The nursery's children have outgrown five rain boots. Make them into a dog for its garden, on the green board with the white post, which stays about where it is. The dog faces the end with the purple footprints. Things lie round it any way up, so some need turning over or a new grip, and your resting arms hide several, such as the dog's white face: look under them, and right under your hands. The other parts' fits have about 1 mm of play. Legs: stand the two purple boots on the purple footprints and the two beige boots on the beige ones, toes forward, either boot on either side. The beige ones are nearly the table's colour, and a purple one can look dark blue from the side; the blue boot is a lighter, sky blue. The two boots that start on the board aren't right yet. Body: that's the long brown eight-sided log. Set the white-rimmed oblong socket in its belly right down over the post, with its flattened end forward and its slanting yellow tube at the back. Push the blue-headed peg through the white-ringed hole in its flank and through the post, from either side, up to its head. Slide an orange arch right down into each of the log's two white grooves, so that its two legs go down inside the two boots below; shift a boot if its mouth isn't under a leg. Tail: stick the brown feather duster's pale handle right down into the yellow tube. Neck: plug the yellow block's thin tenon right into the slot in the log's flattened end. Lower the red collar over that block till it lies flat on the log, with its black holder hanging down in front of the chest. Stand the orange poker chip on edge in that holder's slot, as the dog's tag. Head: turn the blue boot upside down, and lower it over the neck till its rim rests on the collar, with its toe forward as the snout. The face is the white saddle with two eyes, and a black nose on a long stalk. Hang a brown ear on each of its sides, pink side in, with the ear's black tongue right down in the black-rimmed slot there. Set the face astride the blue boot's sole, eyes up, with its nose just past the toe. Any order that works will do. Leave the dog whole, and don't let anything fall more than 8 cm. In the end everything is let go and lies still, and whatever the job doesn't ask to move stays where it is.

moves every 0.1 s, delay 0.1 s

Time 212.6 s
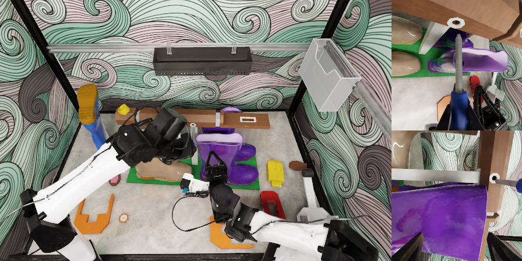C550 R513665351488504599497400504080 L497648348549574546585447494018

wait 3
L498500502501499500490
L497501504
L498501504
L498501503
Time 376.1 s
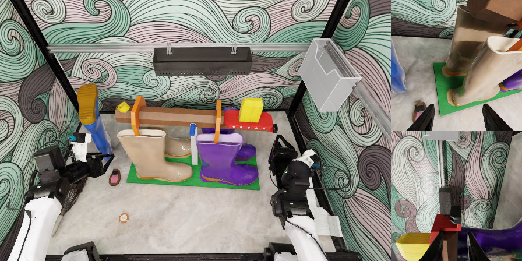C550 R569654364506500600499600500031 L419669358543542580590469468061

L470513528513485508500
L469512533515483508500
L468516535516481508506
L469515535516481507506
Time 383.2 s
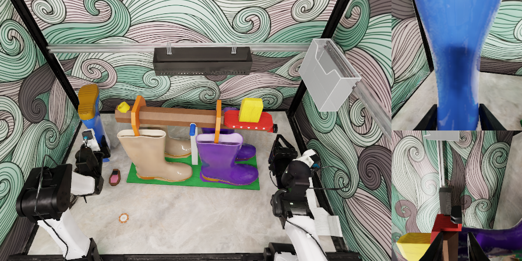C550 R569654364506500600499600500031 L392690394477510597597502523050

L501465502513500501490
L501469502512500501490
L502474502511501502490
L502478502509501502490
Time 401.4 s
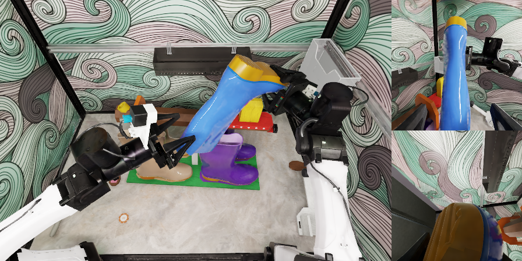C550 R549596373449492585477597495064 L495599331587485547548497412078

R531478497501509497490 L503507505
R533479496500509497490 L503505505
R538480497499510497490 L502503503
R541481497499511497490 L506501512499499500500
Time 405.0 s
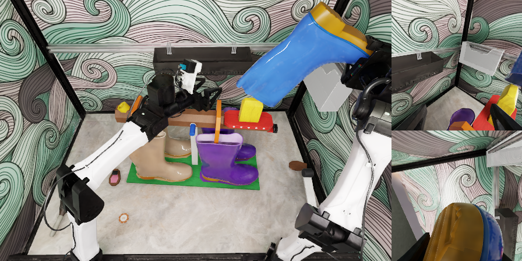C550 R604580378511500599482598502063 L513616391578502562562486423078

R499488502505499496490 L500492501
R498489501504499496490 L500494501
R498491501503499497490 L500498501
R498493500502499498490
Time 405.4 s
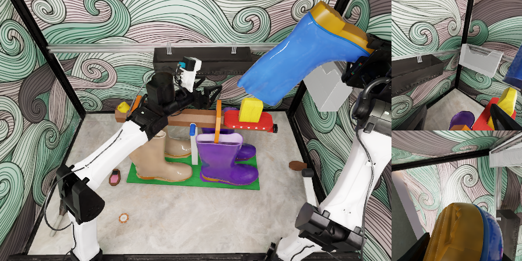C550 R604578379510497599485599504063 L513614391578500562562487422078

R498495499
R498498499
hold
hold
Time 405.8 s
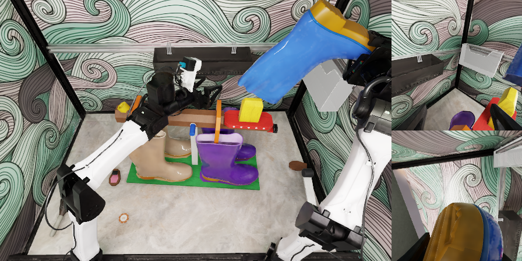C550 R604576379510495599486599506063 L513614391578501562562486423078

hold
R499504499
R498507499498500501490
R497509498
R497509498
R498506496
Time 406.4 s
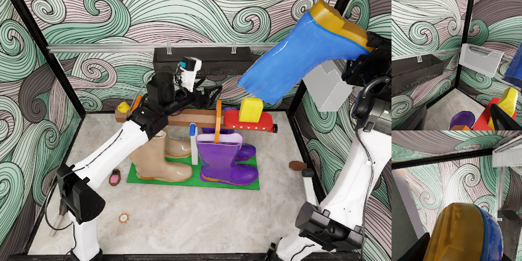C550 R604578380510496599486599505063 L513614391578500562562486423078

R497500493
R496496492
R497496492
R497496492
R497497492
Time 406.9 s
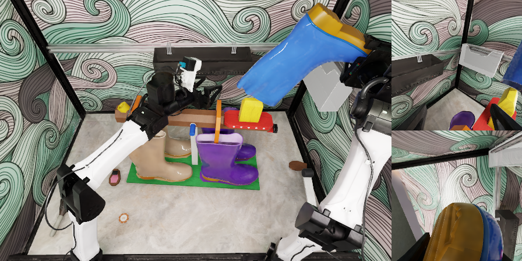C550 R604580380510498600485599504063 L513614391578500562562486423078

R498498495
hold
R502502502
R503504503
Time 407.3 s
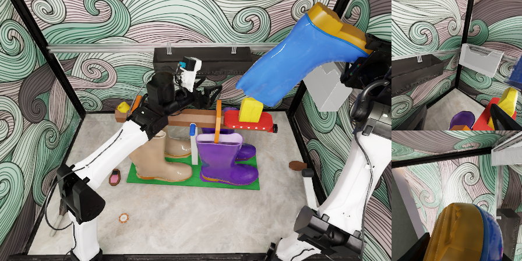C550 R603578378510496599486599505063 L513614391578500562562486423078

R502504503
R502504503
R502503503
R502503503
R502503502
R502503502
R502503502
R502504502
R501504502
R501505502
R500502500
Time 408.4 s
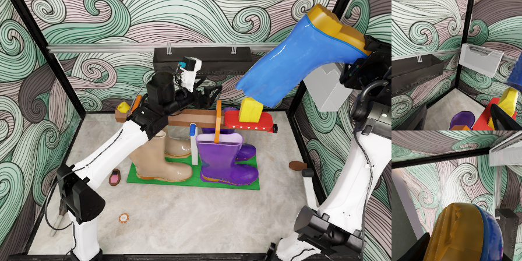C550 R603580378510497599485599504063 L513614391578500562562486423079

R498499499
R496495497501500498490
R494492496502500496490
R493492495502500496490
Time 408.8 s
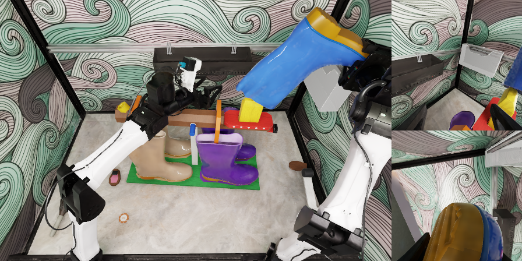C550 R604582380510499600485599502063 L513614391578500562562486423079

R488493496502500494490
R484493495502500492490
R480494494501501490490
R479490491502501488490
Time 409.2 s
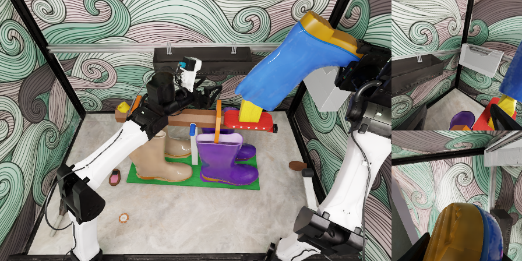C550 R602584381509501600489599500063 L513614391578500562562486423079

R478487488503502487490
R479486487503502487490
R480487488504502487490
R482487490504502488490
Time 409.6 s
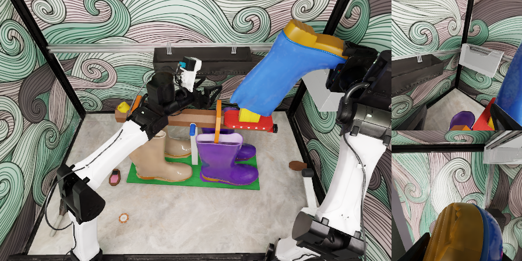C550 R595585382508501600499600499063 L513614391578500562562486423079

R483489490503502488490
R483488491503503488490
R482487490504503487490
R482487489504503487490
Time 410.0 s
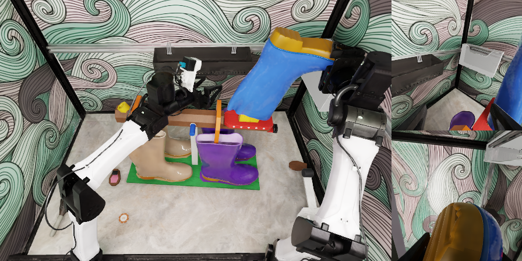C550 R590586382508502600509600497063 L513614391578500562562486422079

R483486489504502487490
R484485488504502488490
R486488490503503488490
R488491490503503489490
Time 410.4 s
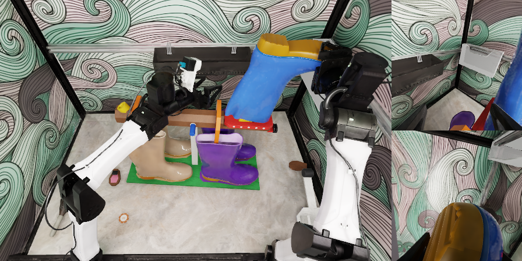C550 R584585382508500600519598498063 L513614391578500562562486422079

R491493491502503491490
R493495493501503492490
R494497494500503492490
R494498495500503492490
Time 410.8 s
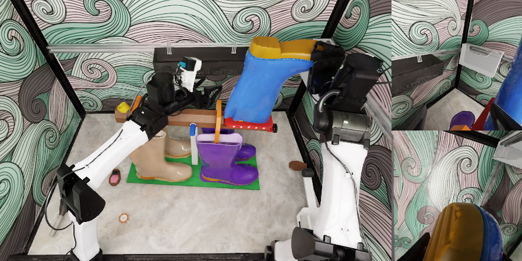C550 R580584381508498600526597500063 L513614391578500562562486422079

R495500496500503492490
R496501497499502493490
R498503499498502494490
R499505500498502495490
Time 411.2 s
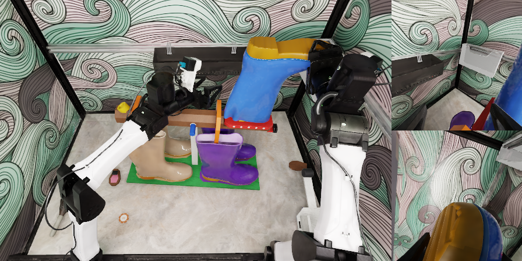C550 R578583380510496599529596501063 L513614391578500562562486422079

R500505500498501495490
R500505500498501495490
R499505500497501495490
R499505499497501496490
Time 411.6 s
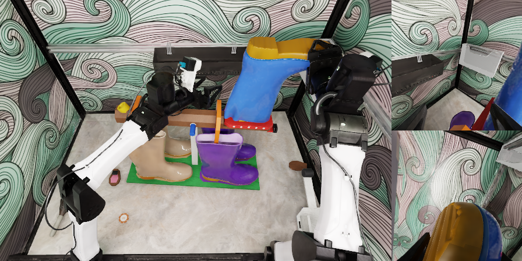C550 R578583380510496599530595501063 L513614391578500562562486422079

R499503499
R502503498
R502503499
R502503498
